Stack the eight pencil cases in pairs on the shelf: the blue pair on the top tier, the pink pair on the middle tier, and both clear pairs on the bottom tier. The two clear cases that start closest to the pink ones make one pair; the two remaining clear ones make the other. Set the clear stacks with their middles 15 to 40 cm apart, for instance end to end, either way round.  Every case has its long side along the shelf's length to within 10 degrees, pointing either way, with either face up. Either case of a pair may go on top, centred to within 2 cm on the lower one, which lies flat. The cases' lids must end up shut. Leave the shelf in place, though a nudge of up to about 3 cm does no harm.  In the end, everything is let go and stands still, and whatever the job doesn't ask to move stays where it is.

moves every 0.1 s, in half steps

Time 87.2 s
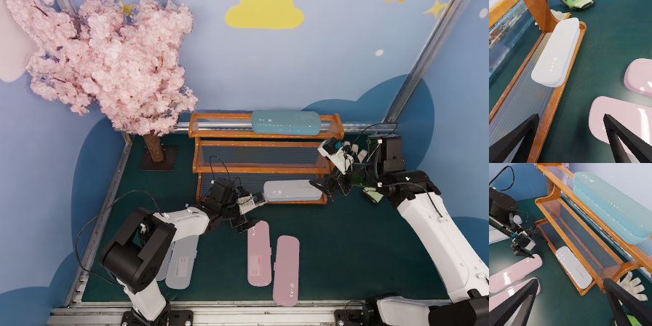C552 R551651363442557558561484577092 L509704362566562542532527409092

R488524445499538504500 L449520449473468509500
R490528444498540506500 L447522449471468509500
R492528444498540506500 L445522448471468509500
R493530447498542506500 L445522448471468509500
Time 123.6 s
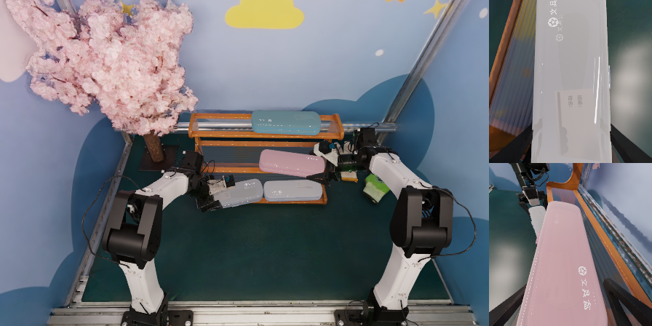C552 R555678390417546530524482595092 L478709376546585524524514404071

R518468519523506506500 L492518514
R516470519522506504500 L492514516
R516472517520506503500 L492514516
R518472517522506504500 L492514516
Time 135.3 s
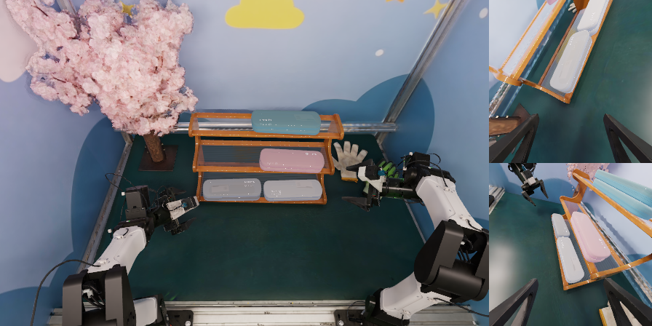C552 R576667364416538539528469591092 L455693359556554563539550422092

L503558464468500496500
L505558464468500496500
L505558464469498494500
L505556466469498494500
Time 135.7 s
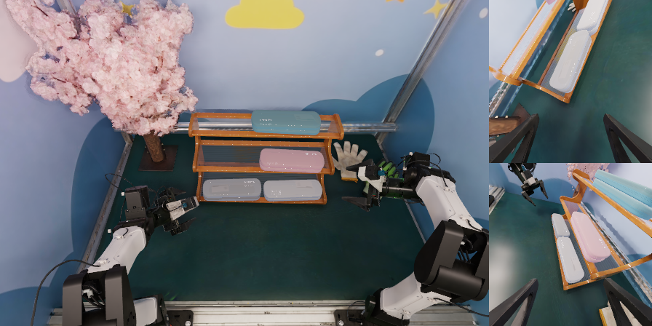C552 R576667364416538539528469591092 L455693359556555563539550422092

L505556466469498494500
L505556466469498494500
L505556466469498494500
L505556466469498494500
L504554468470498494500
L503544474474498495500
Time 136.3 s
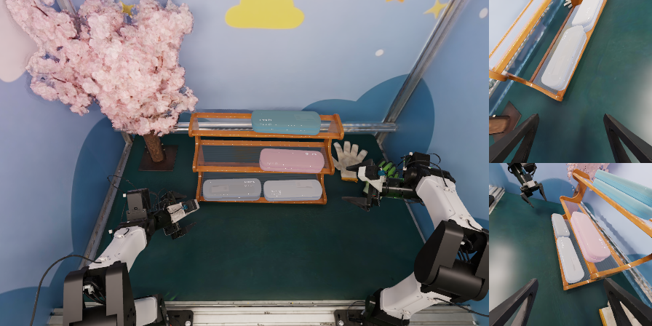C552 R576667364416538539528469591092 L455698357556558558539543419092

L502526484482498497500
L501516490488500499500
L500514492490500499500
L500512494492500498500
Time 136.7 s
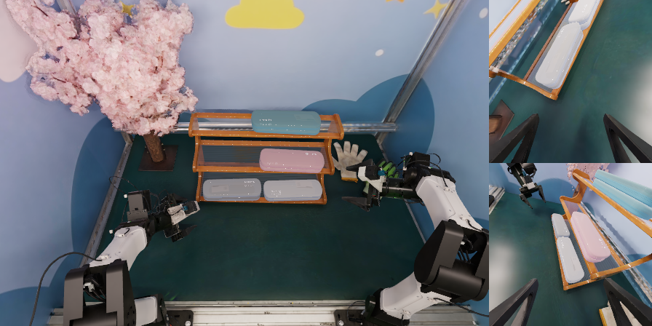C552 R576667364416538539528469591092 L456699356557560556540540417092

L499508496494500498500
L499508496
L499508496
L501508496
L501508496
L501508496
L501508496
L501508496
L501508496
L501504496
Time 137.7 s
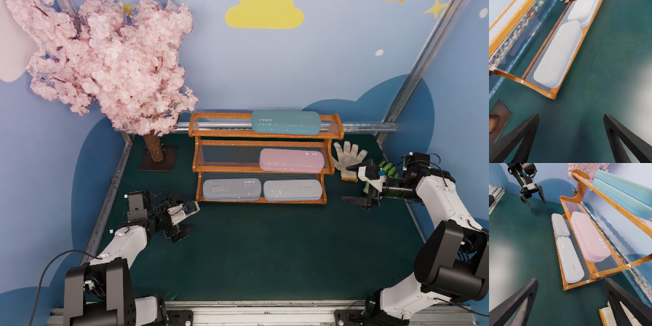C552 R576667364416538539528469591092 L455700355557561555540538417092

hold
hold
hold
hold
hold
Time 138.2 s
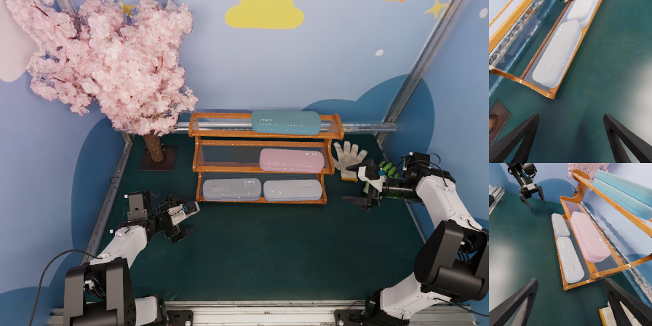C552 R576667364416538539528469591092 L456700355557561555540538416092

hold
hold
hold
hold
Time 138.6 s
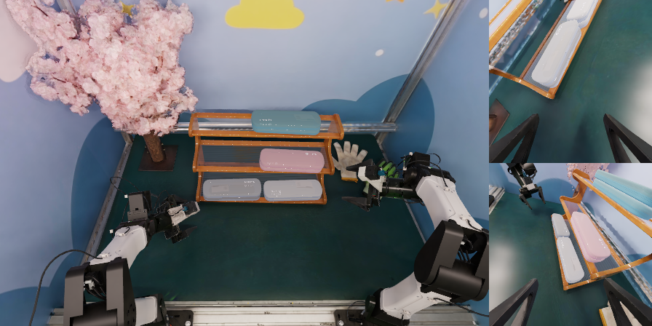C552 R576667364416538539528469591092 L456700355557561555540537416092

hold
hold
hold
hold
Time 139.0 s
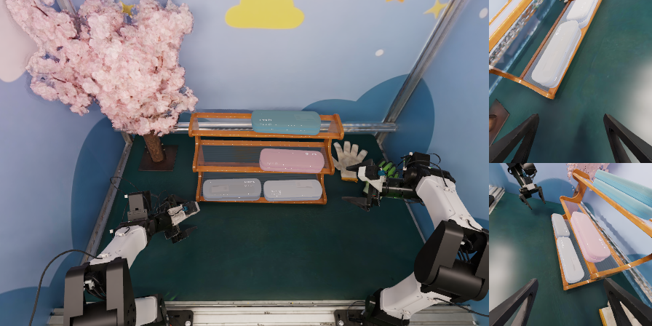C552 R576667364416538539528469591092 L456700355557561555540537416092

done
